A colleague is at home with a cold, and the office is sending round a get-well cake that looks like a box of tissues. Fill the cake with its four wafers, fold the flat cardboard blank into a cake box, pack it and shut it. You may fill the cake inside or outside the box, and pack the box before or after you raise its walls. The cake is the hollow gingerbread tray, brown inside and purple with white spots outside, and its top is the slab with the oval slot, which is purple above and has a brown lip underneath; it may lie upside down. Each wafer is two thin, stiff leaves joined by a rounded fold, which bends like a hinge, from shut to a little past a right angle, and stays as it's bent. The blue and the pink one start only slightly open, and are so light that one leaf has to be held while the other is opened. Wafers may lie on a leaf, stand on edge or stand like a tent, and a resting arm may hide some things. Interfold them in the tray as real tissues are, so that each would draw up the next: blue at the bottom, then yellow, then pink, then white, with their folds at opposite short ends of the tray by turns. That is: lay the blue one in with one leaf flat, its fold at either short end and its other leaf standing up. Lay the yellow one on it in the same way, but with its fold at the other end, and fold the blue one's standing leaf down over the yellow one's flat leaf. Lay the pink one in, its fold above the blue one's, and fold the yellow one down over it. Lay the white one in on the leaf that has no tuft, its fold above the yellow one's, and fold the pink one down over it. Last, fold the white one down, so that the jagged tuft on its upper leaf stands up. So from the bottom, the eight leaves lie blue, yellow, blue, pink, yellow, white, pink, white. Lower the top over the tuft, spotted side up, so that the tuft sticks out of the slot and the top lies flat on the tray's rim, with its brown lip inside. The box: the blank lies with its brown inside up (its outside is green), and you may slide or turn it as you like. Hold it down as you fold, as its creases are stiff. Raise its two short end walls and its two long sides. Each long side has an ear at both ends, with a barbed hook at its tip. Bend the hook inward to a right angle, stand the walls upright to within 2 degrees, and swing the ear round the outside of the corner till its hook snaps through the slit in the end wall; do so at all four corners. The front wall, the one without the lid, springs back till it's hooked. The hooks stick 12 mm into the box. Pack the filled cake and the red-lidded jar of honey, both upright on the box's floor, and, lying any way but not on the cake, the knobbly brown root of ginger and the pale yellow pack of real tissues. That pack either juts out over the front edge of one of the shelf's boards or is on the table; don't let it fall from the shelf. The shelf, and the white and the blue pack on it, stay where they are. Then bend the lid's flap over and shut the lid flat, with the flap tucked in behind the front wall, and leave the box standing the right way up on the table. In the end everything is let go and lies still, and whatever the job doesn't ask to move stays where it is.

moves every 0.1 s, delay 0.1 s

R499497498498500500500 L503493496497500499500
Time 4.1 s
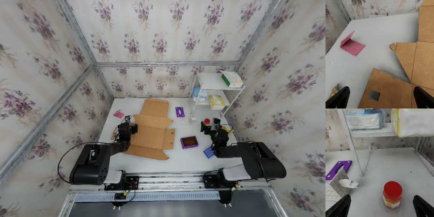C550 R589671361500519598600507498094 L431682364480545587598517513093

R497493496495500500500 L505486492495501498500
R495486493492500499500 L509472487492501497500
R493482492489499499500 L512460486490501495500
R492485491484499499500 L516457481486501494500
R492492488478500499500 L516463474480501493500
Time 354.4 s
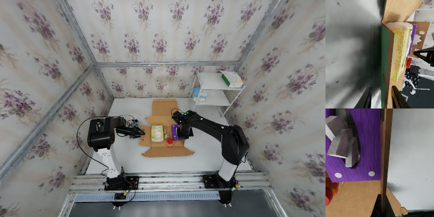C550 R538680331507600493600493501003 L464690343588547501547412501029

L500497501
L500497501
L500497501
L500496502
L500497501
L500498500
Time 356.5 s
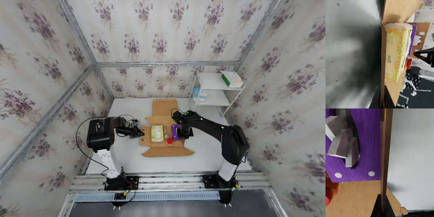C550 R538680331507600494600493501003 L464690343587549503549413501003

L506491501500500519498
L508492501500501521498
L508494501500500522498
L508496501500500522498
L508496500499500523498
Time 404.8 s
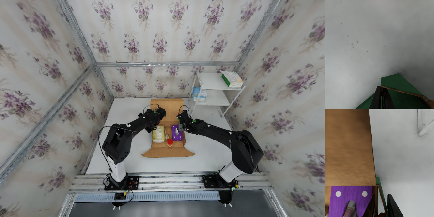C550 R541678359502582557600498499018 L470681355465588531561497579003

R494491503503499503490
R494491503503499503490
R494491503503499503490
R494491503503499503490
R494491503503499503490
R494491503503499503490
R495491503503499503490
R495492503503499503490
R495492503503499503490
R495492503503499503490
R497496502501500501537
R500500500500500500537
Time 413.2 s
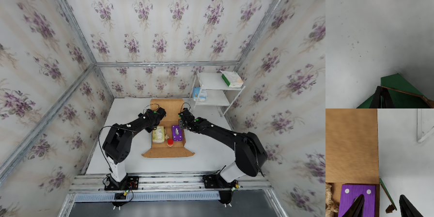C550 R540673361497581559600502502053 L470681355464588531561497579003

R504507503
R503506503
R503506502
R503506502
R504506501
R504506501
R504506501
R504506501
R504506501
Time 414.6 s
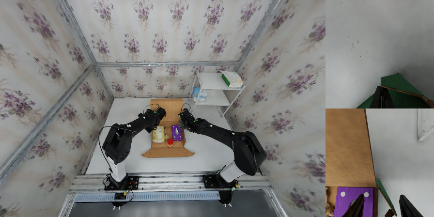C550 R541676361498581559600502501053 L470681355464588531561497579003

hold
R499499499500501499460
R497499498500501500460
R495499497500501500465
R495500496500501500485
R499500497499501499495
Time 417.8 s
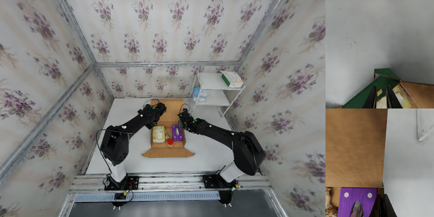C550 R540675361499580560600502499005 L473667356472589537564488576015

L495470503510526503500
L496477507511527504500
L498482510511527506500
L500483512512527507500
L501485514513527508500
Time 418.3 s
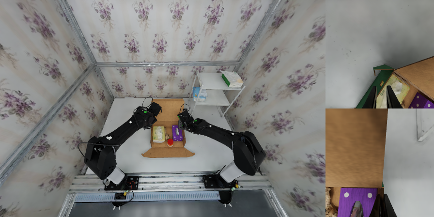C550 R540675361499580560600501499005 L473661355485585551583483552015

L501489514512527510500
L501493515512527511500
L502496515512526512500
L501498514511524512500
L501498514510522512500
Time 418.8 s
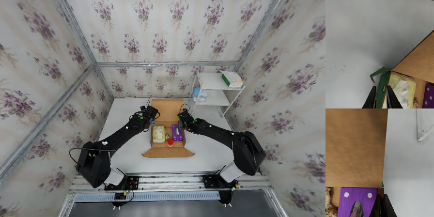C550 R540675361499580560600501499005 L473666357494580560597490523015

L501496514510518510500
L500496513509516509500
L499493511508512507500
L499491511508509506500
L499489510507507505500
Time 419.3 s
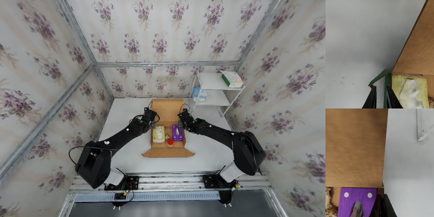C550 R540675361499580560600501499005 L474670359498578562600498506015

L498490508507505504500
L497489507506503503500
L496490506505502502500
L496488506505501502500
L496488506505501502500
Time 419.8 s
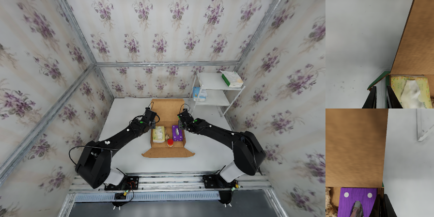C550 R540675361499580559600501500005 L474671359500577564600500501015

L496488506505500502500
L496488506505500502500
L496488506505500502500
L496488506505500502500
L496488506505500502500
L496488506505500502500
L496488506505500502500
L496488505505500501500
L496490504504499501500
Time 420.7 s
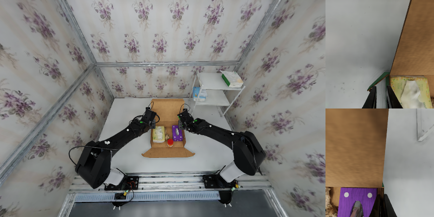C550 R540675361499580559600501500005 L474669360500576565600500500015

L497492503503499501500
L497496502
L498497502
L498497502
L498497502
L498497502
L498497502
L498497502
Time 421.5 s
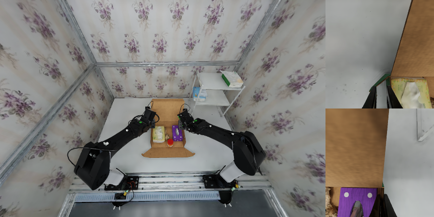C550 R540675361499580559600501500005 L474668360499575566600501500015

L499497502
L500497501
L500497501
L500498501
L500498501
L500498501
L500498501
L500498501
L500498501
L500498501
L500498501
L501502501501500499540
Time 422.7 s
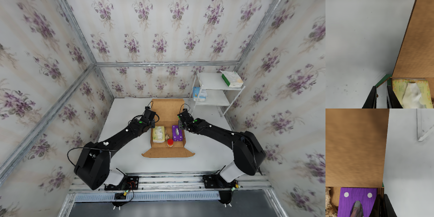C550 R540675361499580559600501500005 L473668361499574567600501501015

L502506501501501499540
L502511501500501500521
L501516499
L501518498498502500500
L501518497
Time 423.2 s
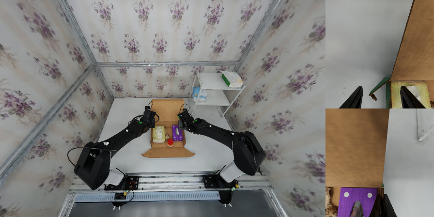C550 R540675361499580559600501500005 L474668362500572569600500500055

L501516497
L502514497497501500500
L502513497497501501500
L502514496497501501500
L502514496496501501500
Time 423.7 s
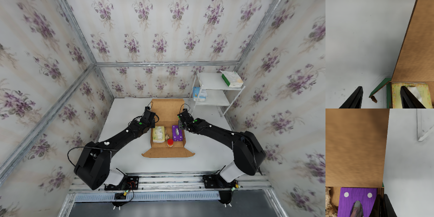C550 R540675361499580559600501500005 L474669362500572570600500500055

L501514496496501501500
L501514495496501501500
L501514495496501501500
L501514495496501501500
L501514495496501501500
L501514495496501501500
L502513496496501501500
L502511497497501501500
L502508498
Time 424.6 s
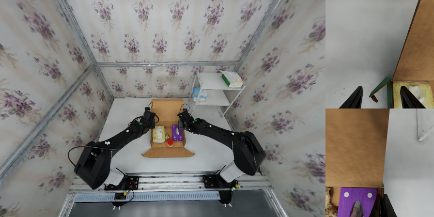C550 R540675361499580559600501500005 L473671362499573568600501500055

L502505498
L502504499
L502504499
L502504499
L503504498
L503504498
L502504499
L501504499
L502504499
L502504499
L502503499
L502503499
L502503499
L502503499
L502503499
L502503499
L502503499
L501502499
L501502499
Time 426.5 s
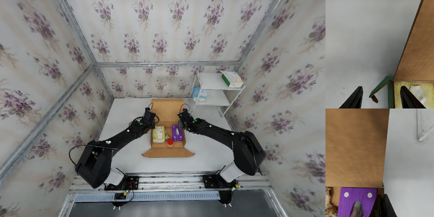C550 R540675361499580559600501500005 L473672362499574568600501500055

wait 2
L502499500
L502497500501500499500
L502505500
L502513501
L502518501
L503519502
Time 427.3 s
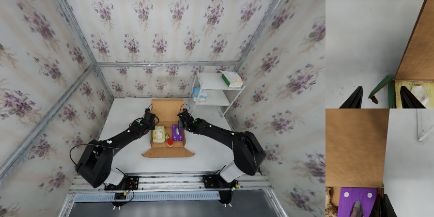C550 R540675361499580559600501500005 L473675361499574567600502500055

L504512503
L504505503503500498500
L504499504503500498500
L504498503
L506497499
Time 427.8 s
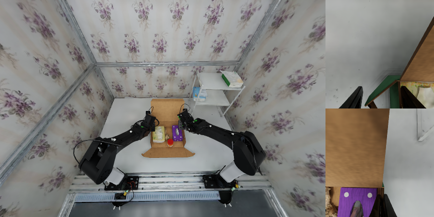C550 R540675361499580559600501500005 L473680361499574568600501500055

L509498496
L511499493
L510499492
L510499492
L512498491
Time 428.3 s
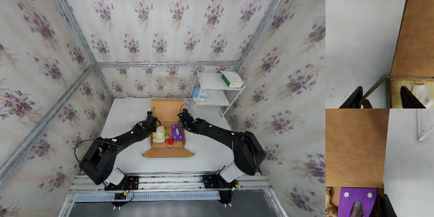C550 R540675361499580559600501500005 L476680360499573568600502499055

L513498490
L514498491
L513498492
L511497494
L507497496
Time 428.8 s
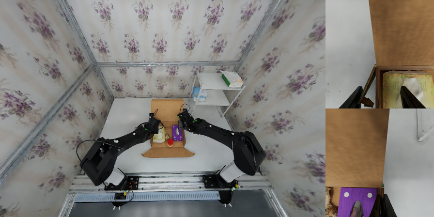C550 R540675361499580559600501500005 L480680357499573568600502499055

L504497497
L498497502
L493497507
L490494510
L489490511
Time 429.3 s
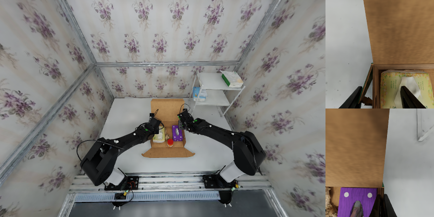C550 R540675361499580559600501500005 L479680357500573568600501499055

L491488510
L495485509
L499485507
L500486506
L500488504
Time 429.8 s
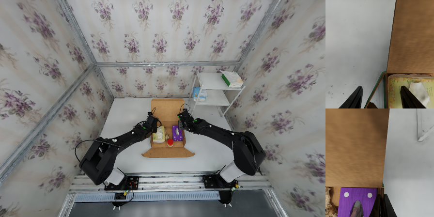C550 R540675361499580559600501500005 L477680359499574568600501499055

L500488504
L499488504
L499488504
L499488504
L499488504
L499488505
L499488504
L500488504
L500488504
L500488504
L500488504
L500488504
L499489504
L499492502
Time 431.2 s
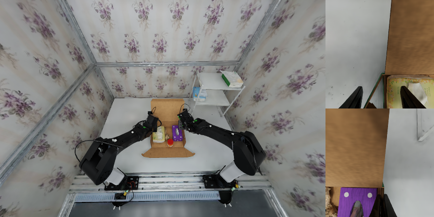C550 R540675361499580559600501500005 L477679360500574568600501499055

L499494501
L499495500
L500494501
L500494501
L500494501
L500494501
L500495501
L500495501
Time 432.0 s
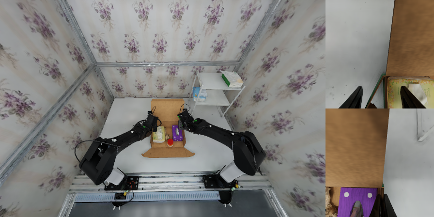C550 R540675361499580559600501500005 L477678360500574568600501499055

L500496501
L500497501
L500497501
L500498500
hold
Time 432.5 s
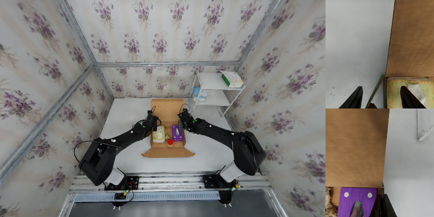C550 R540675361499580559600501500005 L477677360500573568600501499055

hold
hold
L502501499499500500460
L504501498499500500460
L506501497500500500464
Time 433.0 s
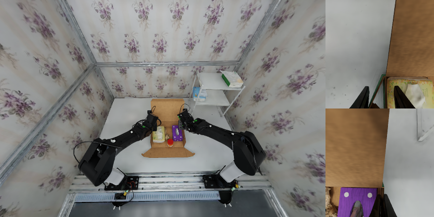C550 R540675361499580559600501500005 L476677360500574568600501499017

L508499498501500499484
L502499500501498500495
L501500501501498501495
L501500501501498501495
R502500501 L502499501
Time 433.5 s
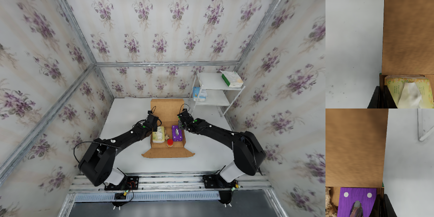C550 R540675361499581559600502500005 L477677359501574567600500499006

L502500501
L502500501
L502500501
L502499501
L502499501
L502499502
L502499502
L502499502
L502500502
R500500500500500500523 L502499502501500500523
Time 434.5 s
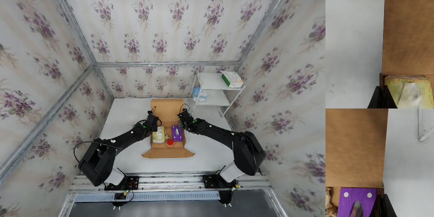C550 R540675361498581559600502500005 L477677359500574567600500500006

R500500500500501500523 L502500502501500500523
R500500500500500500517 L502500502501500500517
L501502501
L501502500
L501502500
L501502500
L501502501
R501494501 L501496501
R501489501 L500490500
R500483500 L500485500
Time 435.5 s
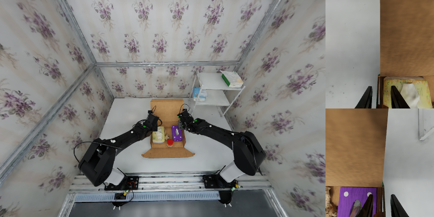C550 R540676360498581558600501501027 L478676360500573568600500500028

R499476502 L498483498
R498468502503501501500 L497478495
R499463501503501502500 L497474492
R509462491501502505500 L494478486497498497500
R518463484499504508500 L492485480494497492500
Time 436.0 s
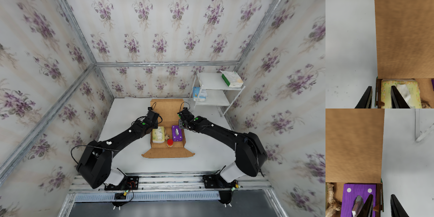C550 R540670359499582558600501501027 L479667360501572569600499500028

R529471468495506514500 L486498464490496486500
R538481458492508518500 L483507451487495480500
R540496447488508520500 L478515440484494477500
R534502444487508522500 L478520436482494476500
R525506442487507523500 L481521436482495475500
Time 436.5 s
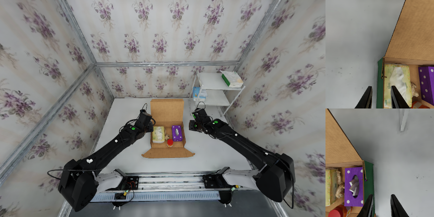C550 R554660346489583554598519492027 L473662347512575565598480506028

R519508442488507524500 L483522435482495475500
R513511442488507525500 L484522434481496474500
R509514443489507525500 L485521434481496474500
R504517445489506525500 L486522433480497474500
R500519446489506525500 L488522431480498474500
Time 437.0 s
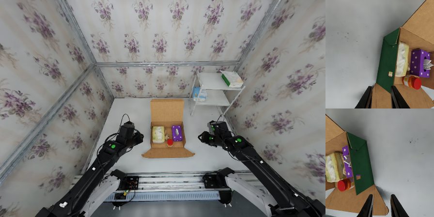C550 R565665322469582547586546476027 L462664324531575558584450520028

R496519453489505524500 L492524436480500476500
R493519458490504523500 L497525440481502477500
R490516466491503521500 L504525450483505480500
R489515471492503518500 L508525458485507482500
R489510477494502515500 L513524467489508484500
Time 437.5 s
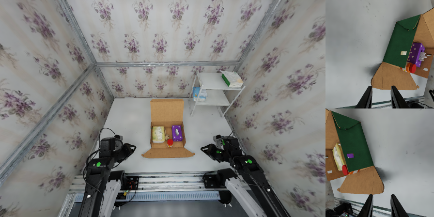C550 R565672308454576545571563467027 L454668308541574553569437535028

R492505486496501511500 L514517476493508488500
R494501493497500507500 L515511483496508490500
R496499497498500505500 L513505489498507493500
R496498498498499503500 L511504492498505494500
R497499498 L509505492497503494500
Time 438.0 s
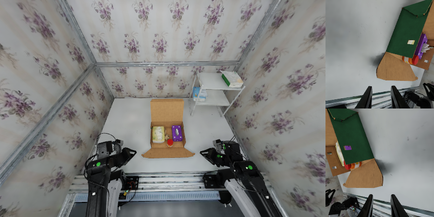C550 R563674303447573543564568464027 L456672303549574547566434536028

R497499499 L509505492497503494500
R497499499 L509505492497503494500
R498499499 L509505492497503494500
R498499500 L508506493497502494500
R498499500 L508506493497502494500
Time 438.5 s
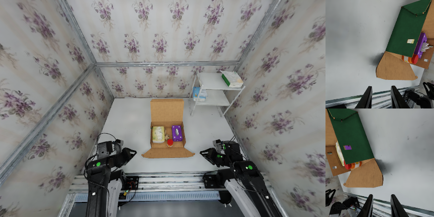C550 R563675303447573543564568463027 L456672303549573547566433535028

R498499499 L508506493497502495500
R498498499 L508505493497502495500
R498498499 L508505493497502495500
R498498500 L507506493497502495500
R498498500 L507506493497502495500
R498498500 L507506493497502495500
R498498500 L508510495494504494500
R498498500 L510520498491507492500
R498498500 L510523500489508492500
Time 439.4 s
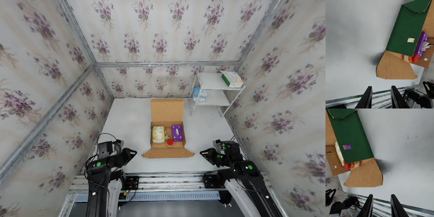C550 R563675303447573542564568463027 L457673303551574545566433535028

R498498500 L508517501493506494500
R499498500 L507506502499504496500
R499498501 L506500501502503497500
R499498501 L506500499501502497500
R499498501 L505501498500501497500
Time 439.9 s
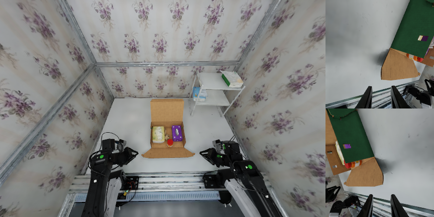C550 R563675303446573542563568463027 L458678303555575537565434538028

R499498501 L505501498500501497500
R500498501 L505502497499501496500
R500498501 L505502497499501496500
R499498501 L505502497499501496500
R499498501 L505502497499501496500
R500498501 L505502497498501496500
R500498501 L505502497498501496500
R500498501 L505502497498501496500
R499498501 L505502497498501496500
R498503502499499502500 L505502497499501497500
R496511504494497507500 L504503497499501497500
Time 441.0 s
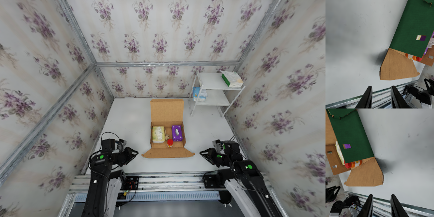C550 R563675303446573541563568462027 L458678303556574537565433537028

R495514505492496509500 L503502498
R495510504496495507500 L502501499
R493500503502494505500 L502500499
R494495503506495503500
R496496503505496502500 L502501499
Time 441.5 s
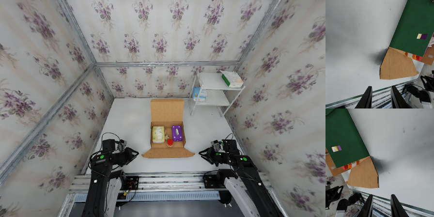C550 R562679304440573534558568456027 L459678303557574536564433537028

R497498502504497501500 L502501499
R498498501504497500500
R498499501503498500500
R499499501503498500500
R499499501503498500500 L501501499
R499499501503498500500
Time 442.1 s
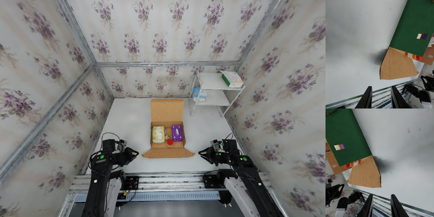C550 R562679304439572534558569457027 L459678303557574536564433537028

R498499501502498500500
R498499501
hold
hold
hold
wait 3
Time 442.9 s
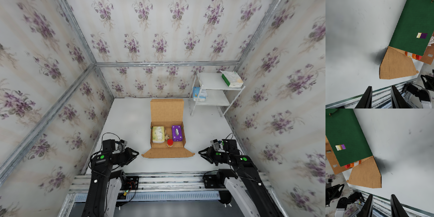C550 R562678304439572534558570458027 L459678303558573536564432536028

hold
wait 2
R496505501 L502504500500499497500
R492510504501499500500 L504509501500497495500
R489513507 L506512503500497494500
R491513511501503500500 L508510507502496495500
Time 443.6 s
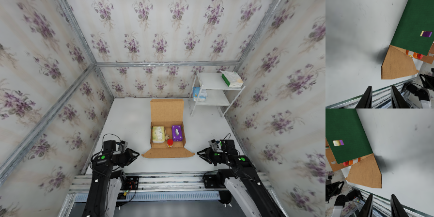C550 R559681303436571531560570462027 L460682302560572535561431538028

R493510515502505499500 L509507511503497497500
R494510517501507499500 L510506513503498498500
R496507515501507499500 L507505514502497499500
R499504514501507499500 L505505514502495500500
R502501512502507499500 L502504513501495501500
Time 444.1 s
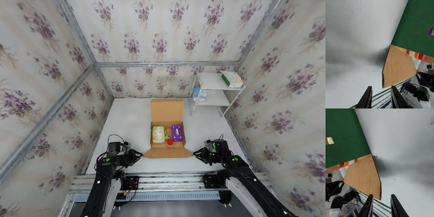C550 R555685305436571530560570463027 L464685303563569535559428537028

R503500510502506499500 L499503511501495502500
R503501507501505499500 L497500511502495502500
R503500506500504499500 L496501508501496502500
R503500505500504499500 L496501506501496502500
R504500504500503499500 L496501505501497502500
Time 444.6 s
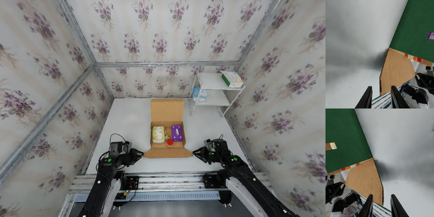C550 R555685307437570533559571462027 L466686305563568537558427537028

R504500504500503499500 L496501505500497502500
R503500504500503499500 L496501505501497503500
R502500504 L496501505501497503500
R503500504 L496501505501497502500
R503500504500503499500 L497501504501497502500
R503500504500503499500 L497500504501498502500
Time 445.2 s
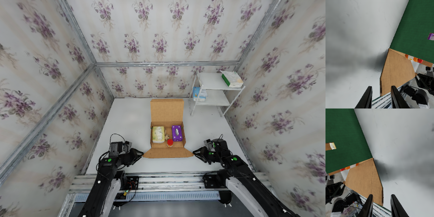C550 R555686307437570533559571462027 L465686305563569537557427538028

R503500504 L497500504501498502500
R503500504501503499500 L497500505501498502500
R503500504501503499500 L497500505501498502500
R503500504501503499500 L497500505501498502500
R504500504500503499500 L497500504501498502500
R504499505500503499500 L497500504501498502500
R503500504500503499500 L497500504501498502500
R502499504 L497500504501498502500
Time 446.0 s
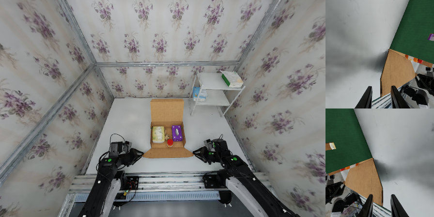C550 R555686307437570533559571462027 L465686305563569537557427538028

R502499504 L497500503501498502500
R503499504501503499500 L497500503
R503499505501503499500 L497500503
R503499505501503499500 L497500503
R503499505501503499500 L497500503
R504499504501503499500 L497500503
R504499504501503499500 L497500503
R503499504500503499500 L498499503
R502500503 L498499503
R503500503 L499499502
